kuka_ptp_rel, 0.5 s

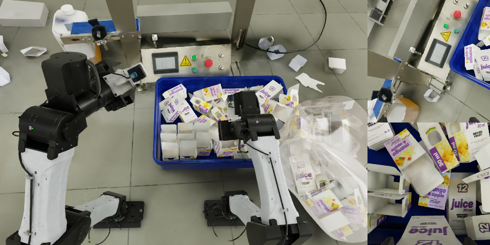R joints 4 65 73 -74 0 -2, 243 -204 232, 41 3 -91, 9 -100 1, 64. L joints -15 71 110 -66 6 55, 286 126 466, 84 -33 -44, -55 -44 -71, 71. Camera -87 -17 875, 49 -3 -87, -2 -100 2

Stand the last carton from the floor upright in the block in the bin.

R: PTP_REL {A1 11.75, A2 -2.20, A3 -8.37, A4 6.48, A5 3.25, A6 14.10}
R: GRIP(61.2)
L: GRIP(72.0)
